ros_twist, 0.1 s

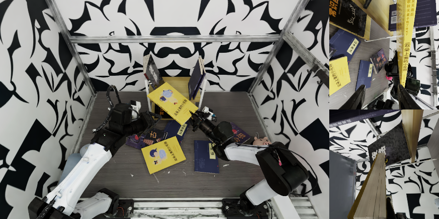R 366 -51 268, 68 70 20, -8 34 -94, 9. L 294 99 291, 55 -72 -43, 3 -50 87, 46. Camera -120 67 891, 62 -1 -78, -1 -100 0

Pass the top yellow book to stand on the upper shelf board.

right_twist: {linear: {x: -0.001, y: 0.003, z: 0.001}, angular: {x: 0.00, y: 0.00, z: 0.00}}
right_gripper: {position: 0.000}
left_twist: {linear: {x: 0.004, y: -0.008, z: 0.027}, angular: {x: -0.06, y: -0.06, z: 0.11}}
left_gripper: {position: 0.047}
